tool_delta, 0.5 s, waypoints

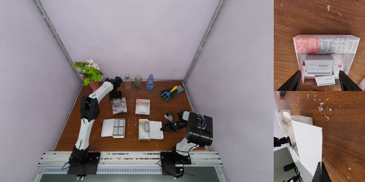R 194 838 307, -76 64 -1, 64 76 -2, 1. L -183 808 566, -1 100 8, 98 0 20, 63. Camera 889, 0 77 64, 100 0 0

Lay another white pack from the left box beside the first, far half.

R500500500500500500499 L498499525502497500501
